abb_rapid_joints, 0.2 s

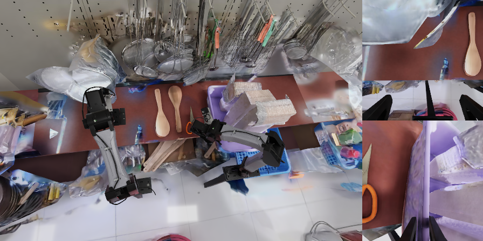R joints 54 91 64 -60 51 39, 266 -160 135, 63 -43 -64, 2 -82 57, 18. L joints 12 77 99 -85 7 11, 277 353 299, 46 -1 -89, -1 -100 0, 92. Camera -104 211 1121, 37 -18 -91, -15 -98 13
T_ROB_R: MoveAbsJ [53.6,91.0,64.2,-60.3,50.9,39.2], vmax, fine, tool0;
T_ROB_R: g_MoveTo 18.4;
T_ROB_L: MoveAbsJ [11.8,77.1,99.3,-84.6,6.5,11.3], vmax, fine, tool0;
T_ROB_L: g_MoveTo 92.0;

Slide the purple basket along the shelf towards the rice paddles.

T_ROB_R: MoveAbsJ [57.1,93.9,67.4,-59.1,46.5,39.7], vmax, fine, tool0;
T_ROB_R: g_MoveTo 0.0;
